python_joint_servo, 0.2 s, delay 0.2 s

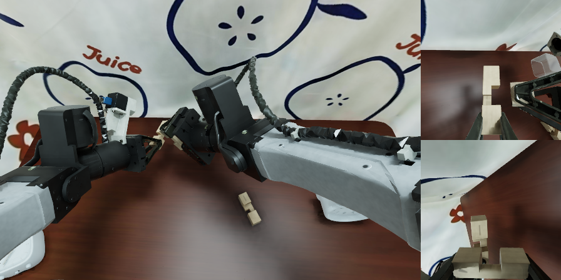R joints 39 103 60 2 -20 70, 332 115 109, 34 72 -61, -20 -58 -79, 69. L joints 3 70 29 -2 29 -8, 316 162 105, 65 -46 -60, -23 -87 43, 19. Camera 56 2 552, 52 7 -85, 8 -100 -4
right.servo_j([0.683, 1.791, 1.046, 0.038, -0.345, 1.221])
right.gripper.move(0.069)
left.servo_j([0.044, 1.215, 0.501, -0.040, 0.512, -0.132])
left.gripper.move(0.019)

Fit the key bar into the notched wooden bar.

right.servo_j([0.684, 1.800, 1.070, 0.085, -0.333, 1.225])
right.gripper.move(0.027)
left.gripper.move(0.000)
